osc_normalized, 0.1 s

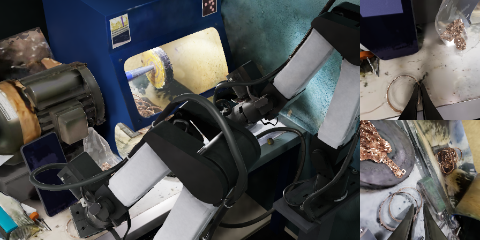R 310 -143 19, 63 26 -73, 75 -45 49, 16. L 255 231 15, 60 -12 -79, -18 -98 1, 6. Camera -409 531 807, 62 -50 -60, -62 -78 0

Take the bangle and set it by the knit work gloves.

[-0.001, -0.003, 0.000, 0.000, 0.000, 0.000, 0.71, 0.000, 0.000, 0.000, 0.000, 0.000, 0.000, 1.00]
